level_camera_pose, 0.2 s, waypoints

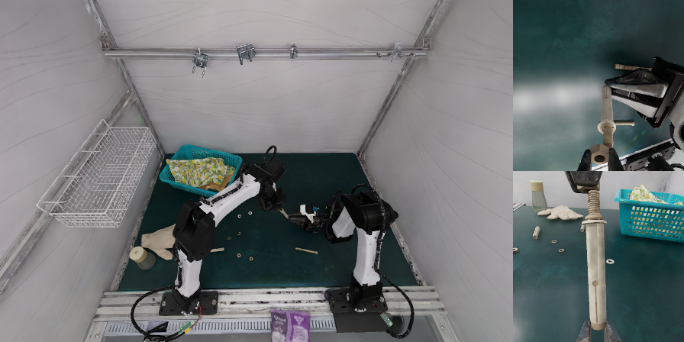R 151 824 433, -99 10 14, 14 -7 99, 10. L 91 730 425, 40 92 4, 91 -40 8, 12. Camera 882, 0 76 65, 100 -1 0
R538706358401510514514493599010 L523682356540592504591460508012

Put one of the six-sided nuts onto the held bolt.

R538706358401510514514493599000 L523681357541591504591459507000
